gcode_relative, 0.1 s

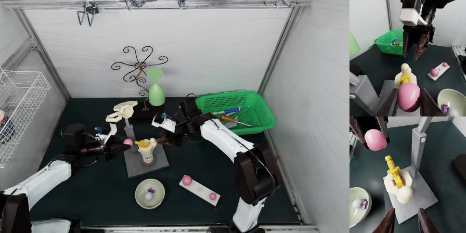R 334 -12 185, 9 78 -62, 99 -13 -3, 35. L 295 122 209, 32 -92 -20, -94 -34 5, 35. Camera -140 -65 878, 65 0 -76, -1 -100 0

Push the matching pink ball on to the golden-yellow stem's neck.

T1 G91 G1 X0.0 Y0.0 Z0.0 A0.0 B0.0 C0.0 S34.4
T2 G91 G1 X2.0 Y0.7 Z-1.0 A-0.2 B-0.1 C-0.3 S0.0
